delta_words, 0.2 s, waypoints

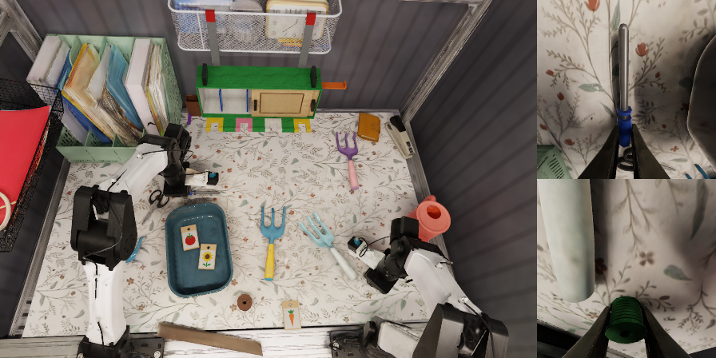R 346 892 166, -1 100 -2, 70 2 71, 37. L -208 886 413, 8 100 0, 4 -1 -100, 16. Camera 908, 5 89 46, 100 -5 0

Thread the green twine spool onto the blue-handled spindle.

R right 0 close 37 L right 0 tipaway 0 close 16
